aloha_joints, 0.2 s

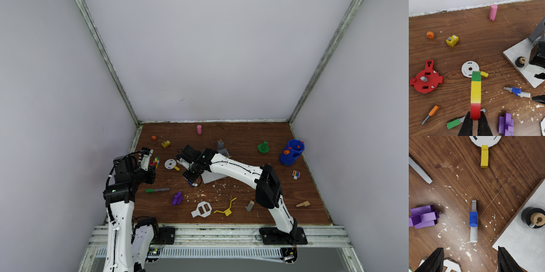R joints 59 123 112 -57 1 7, 259 131 127, 20 31 -93, 80 -60 -3, 60. L joints 13 45 53 -54 21 18, 239 300 241, 72 -20 -66, -25 -97 2, 8. Camera -130 49 910, 64 2 -77, 0 -100 -2
[0.227, 0.777, 0.929, -0.935, 0.360, 0.309, 0.08, 1.030, 2.155, 1.963, -0.989, 0.024, 0.117, 0.63]

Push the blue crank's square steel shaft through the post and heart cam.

[0.226, 0.771, 0.927, -0.947, 0.361, 0.325, 0.00, 1.038, 2.181, 1.919, -0.981, 0.035, 0.103, 0.63]
